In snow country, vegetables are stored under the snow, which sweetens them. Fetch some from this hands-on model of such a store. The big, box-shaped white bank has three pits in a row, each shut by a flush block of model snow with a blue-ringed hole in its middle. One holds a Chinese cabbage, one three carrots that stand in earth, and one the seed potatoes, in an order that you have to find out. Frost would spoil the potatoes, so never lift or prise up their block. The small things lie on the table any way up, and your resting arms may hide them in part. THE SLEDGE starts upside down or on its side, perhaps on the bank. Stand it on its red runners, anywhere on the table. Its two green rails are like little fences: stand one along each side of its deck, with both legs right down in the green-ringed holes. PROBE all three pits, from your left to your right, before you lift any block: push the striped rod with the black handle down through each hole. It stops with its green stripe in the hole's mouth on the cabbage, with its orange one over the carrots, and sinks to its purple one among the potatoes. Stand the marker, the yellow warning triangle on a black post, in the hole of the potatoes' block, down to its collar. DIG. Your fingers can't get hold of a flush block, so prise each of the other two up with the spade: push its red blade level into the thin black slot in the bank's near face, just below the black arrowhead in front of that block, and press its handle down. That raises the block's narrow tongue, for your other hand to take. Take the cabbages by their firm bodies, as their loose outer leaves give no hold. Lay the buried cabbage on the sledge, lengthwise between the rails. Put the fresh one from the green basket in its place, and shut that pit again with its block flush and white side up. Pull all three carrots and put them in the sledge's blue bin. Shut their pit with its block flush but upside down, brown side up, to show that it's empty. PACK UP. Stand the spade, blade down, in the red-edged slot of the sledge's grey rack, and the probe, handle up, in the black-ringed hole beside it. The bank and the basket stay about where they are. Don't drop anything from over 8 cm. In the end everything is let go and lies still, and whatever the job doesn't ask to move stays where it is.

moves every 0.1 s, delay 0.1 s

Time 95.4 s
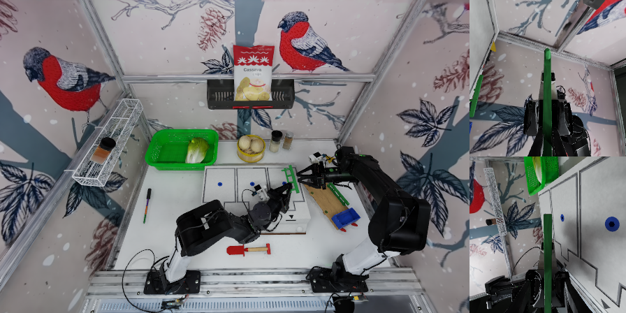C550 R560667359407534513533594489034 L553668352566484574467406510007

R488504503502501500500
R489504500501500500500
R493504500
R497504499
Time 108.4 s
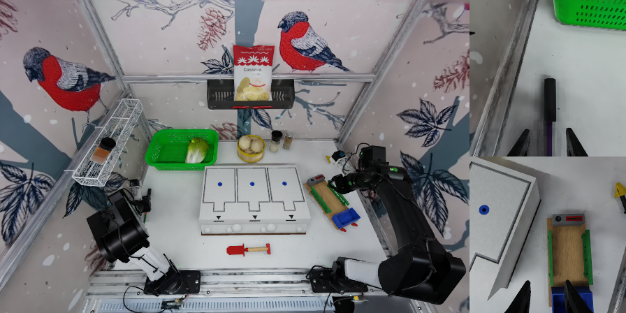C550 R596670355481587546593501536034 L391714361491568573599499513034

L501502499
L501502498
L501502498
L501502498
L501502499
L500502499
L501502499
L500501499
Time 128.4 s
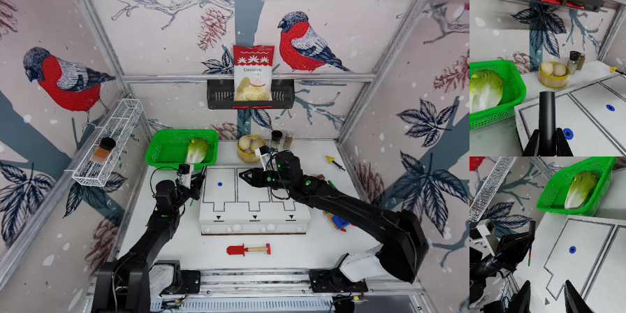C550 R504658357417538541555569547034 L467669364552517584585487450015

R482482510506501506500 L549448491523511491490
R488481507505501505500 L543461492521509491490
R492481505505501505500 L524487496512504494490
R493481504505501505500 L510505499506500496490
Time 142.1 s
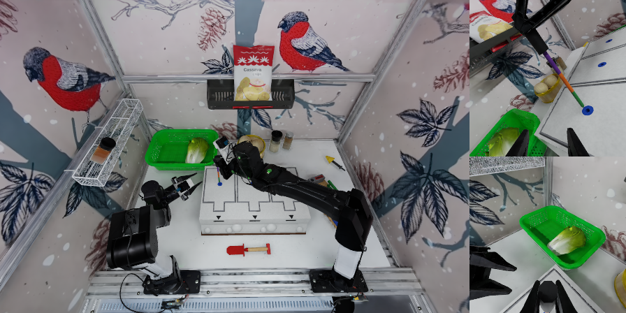C550 R480651371428536560564500577015 L460674364579502562550557435036

R564471494501506500490
R574469493502507501490
R575469492503507502490
R566477492503506502490
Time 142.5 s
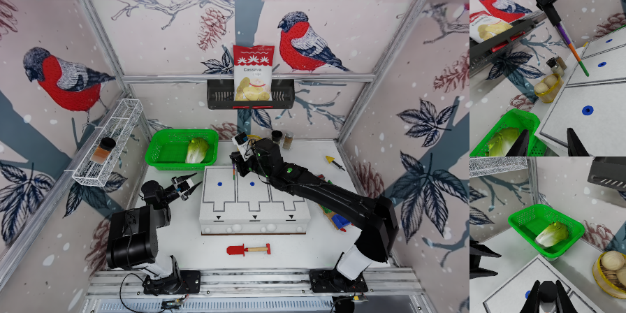C550 R498646372433535566570501571015 L460674364579502562550557435036

R558486492504505501490
R536503492503502501490
R518516493503500501490
R503517493503498501490
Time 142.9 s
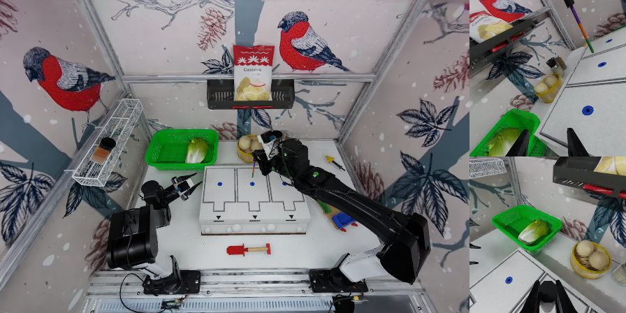C550 R517645372439534572577501564015 L460674364579502562550557435036

R499512495503498501490
R499504496504498502490
R499504496503498501490
R499501496503498501490
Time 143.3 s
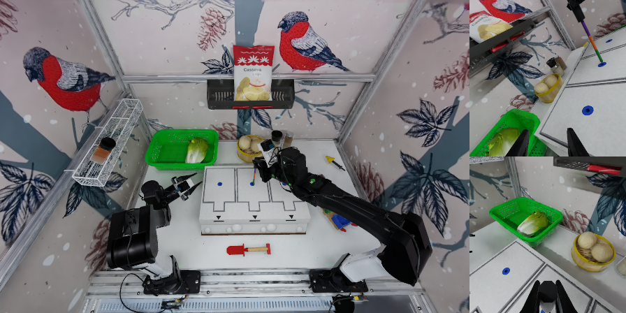C550 R518654371439536571576501565015 L460674364579502562550557435036

R499497497503498501490
R500497496
R500497496
R500497496
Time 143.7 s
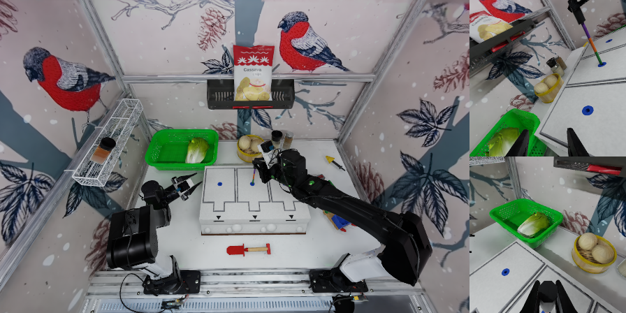C550 R518654372439534572576501565015 L460674364579502562550557435036

R500497496
R501496497
R501495497
R501495498
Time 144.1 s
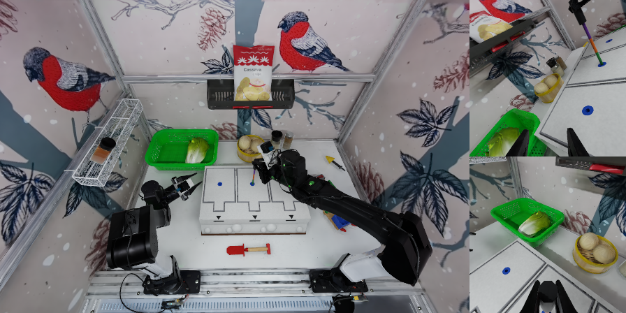C550 R517655371438534571575500566015 L460674364579502562550557435036

R501495498
R501496499
hold
hold
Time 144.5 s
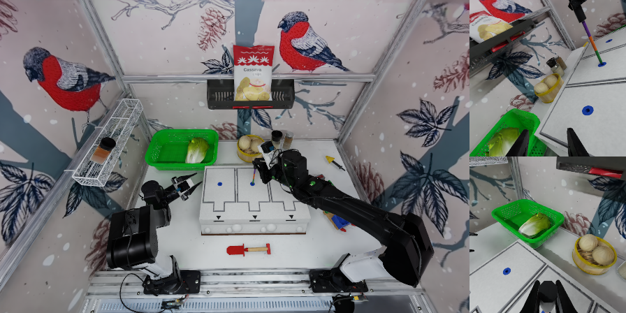C550 R518654371438533571575500566015 L460674364579502562550557435036

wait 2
R498502498
R497503497499499499490
R497503497
R497504497
R497503498
R497503498
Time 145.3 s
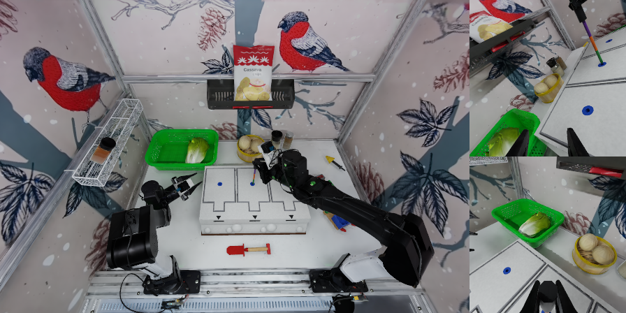C550 R518654371438533571575500566015 L460674364579502562550557435036

R497503498
R497503498
R497503498
R498502499
R499502500
R500503500
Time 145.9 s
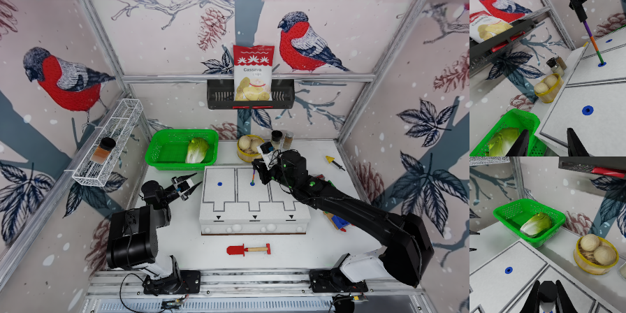C550 R517654370437534570575500567015 L460674364579502562550557435036

R500502500
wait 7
R501501503
R503501504499501500490
R502502504
R502501504
R502501504
R502501505
R502501504
R502501504
R501501503
R500501503
R500501502
R500500502
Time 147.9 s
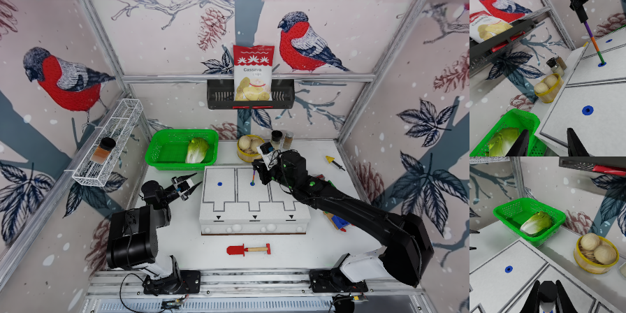C550 R517654370437534570574500567015 L460674364579502562550557435036

hold
hold
hold
hold
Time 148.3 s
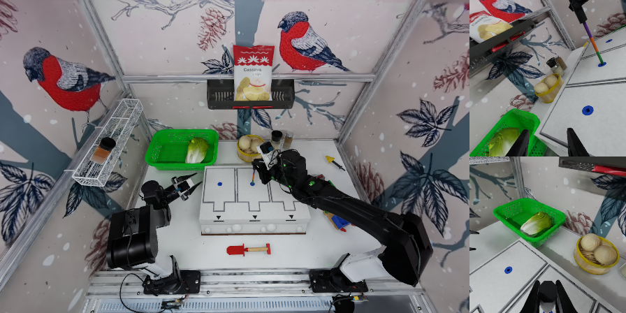C550 R517654370437534570574500567015 L460674364579502562550557435036

hold
R501502501
R501503502499501499490
R500505502
R499505501
R499501501
R499499502
